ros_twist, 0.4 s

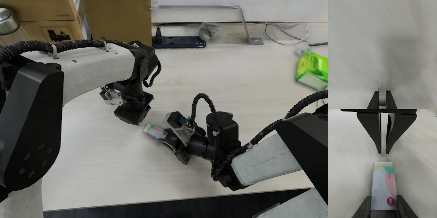R 269 -51 17, 49 74 -46, 83 -56 -1, 31. L 323 29 18, -8 -5 -100, 83 -56 -4, 9. Camera 44 1 543, 52 -9 -85, -9 -99 5

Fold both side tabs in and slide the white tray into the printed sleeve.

right_twist: {linear: {x: 0.000, y: 0.000, z: 0.000}, angular: {x: 0.00, y: 0.00, z: 0.00}}
right_gripper: {position: 0.028}
left_twist: {linear: {x: -0.003, y: -0.010, z: -0.003}, angular: {x: 0.00, y: 0.00, z: -0.01}}
left_gripper: {position: 0.009}
